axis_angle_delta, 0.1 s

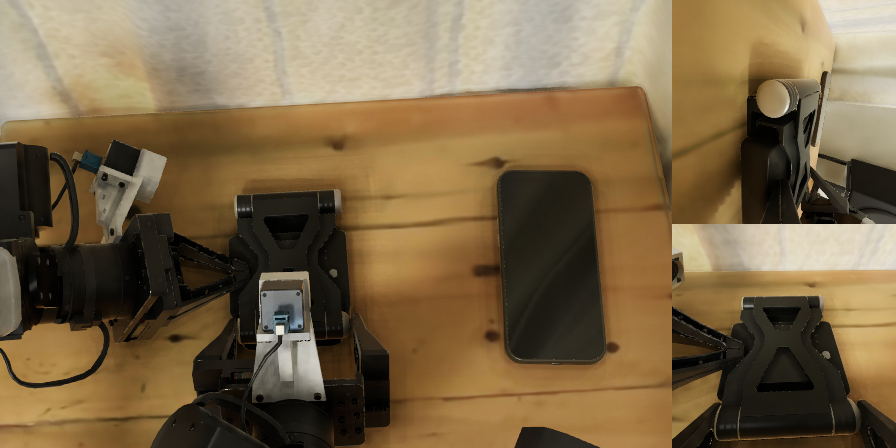R 293 40 23, 87 -3 -49, -3 -100 2, 95. L 342 86 30, 16 -89 -43, 7 -43 90, 0. Camera 55 23 807, 39 -2 -92, -6 -100 0

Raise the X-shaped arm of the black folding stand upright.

right position: 0.1 0.2 0.1; rotation: 0.53 -0.46 0.71 0.5
left position: -0.2 0.4 -1.4; rotation: 0.84 0.47 0.28 3.6
